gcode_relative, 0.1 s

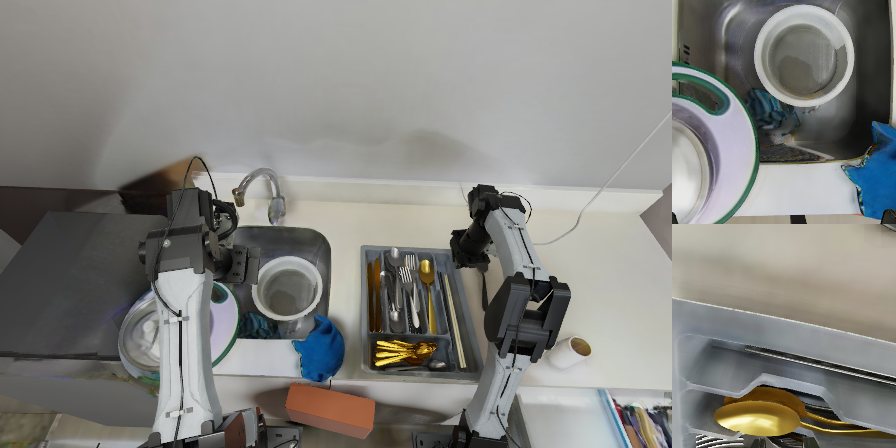R 420 -265 122, 6 3 -100, -98 -18 -6, 18. L 274 277 293, 43 -1 -90, 0 -100 1, 92. Camera -69 72 877, 63 0 -78, 3 -100 3

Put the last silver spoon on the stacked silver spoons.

T1 G91 G1 X1.7 Y-8.8 Z-0.5 A0.3 B0.0 C-3.8 S17.3
